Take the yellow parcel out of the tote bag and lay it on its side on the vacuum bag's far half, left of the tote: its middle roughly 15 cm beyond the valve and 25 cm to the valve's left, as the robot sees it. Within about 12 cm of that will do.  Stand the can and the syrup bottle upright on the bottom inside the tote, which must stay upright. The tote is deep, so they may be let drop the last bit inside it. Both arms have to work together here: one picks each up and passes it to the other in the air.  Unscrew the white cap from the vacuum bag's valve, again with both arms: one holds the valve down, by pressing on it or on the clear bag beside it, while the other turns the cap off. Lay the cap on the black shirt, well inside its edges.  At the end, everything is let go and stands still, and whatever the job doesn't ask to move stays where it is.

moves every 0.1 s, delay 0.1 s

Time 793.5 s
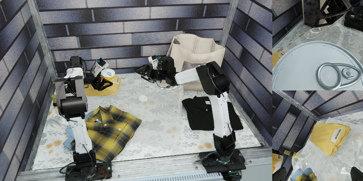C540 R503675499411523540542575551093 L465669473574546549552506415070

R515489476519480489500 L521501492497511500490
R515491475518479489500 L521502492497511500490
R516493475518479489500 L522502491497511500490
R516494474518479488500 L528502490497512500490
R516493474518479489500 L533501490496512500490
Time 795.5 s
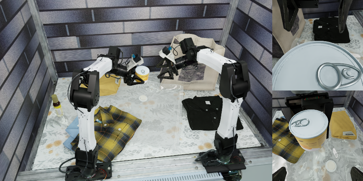C540 R526655475410544500499498600093 L509664472588546513510509401070

R503498492500495499500 L505506500497499503490
R502498492499495499500 L505506499496499503490
R502496493500495499500 L507507499496500503490
R502495494500495499500 L508506499497500503490
R501498495498496500500 L505506499497500503490
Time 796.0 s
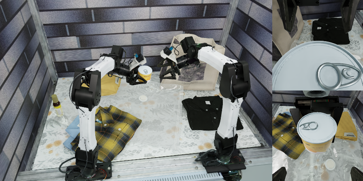C540 R528654473411546498494492600093 L512663472588546512508509401070

R500500496497498500500 L501507498496499504490
R499502498496499500500 L498507499496498504490
R499502498495499501500 L498507498496498504490
R499502498495499501500 L498508498497498503490
R499502498495499501500 L498507498497498503490
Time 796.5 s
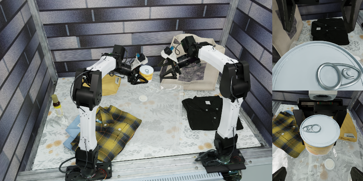C540 R528653472412547497492490599093 L514663472588547511508509401070

R498502498495499501500 L498508498497498503490
R498502498495499501500 L498507498497498503490
R498501498495499501500 L498507498497498503490
R498502498495499501500 L498507498497498503490
R498501498495499501500 L498507498497498503490
R498502498495499501500 L498507498497498503490
R498501498495499501500 L498507498497499503490
R498501498495499501500 L499506497497499502490
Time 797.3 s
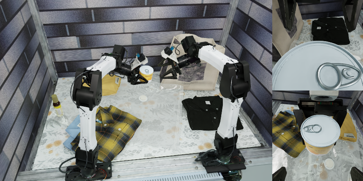C540 R529653472412547497492490599093 L513664472587548511508508401070

R498501498495499501500 L499505497
R498501498495499501500 L499504498
R498501498495499501500 L499503498
R498501499495499501500 L499503498
R497500500496499501500 L499503498
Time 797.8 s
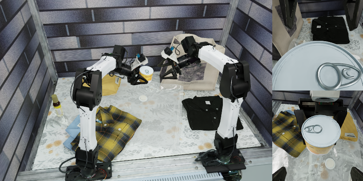C540 R529653472412547497491491599093 L513664472587549511509507401070

R497500500496500501500 L499503498
R497501500496500501500 L499503498
R497502500496499501500 L499503498
R497502500496499501500 L499503499
R497502500496499501500 L500503499
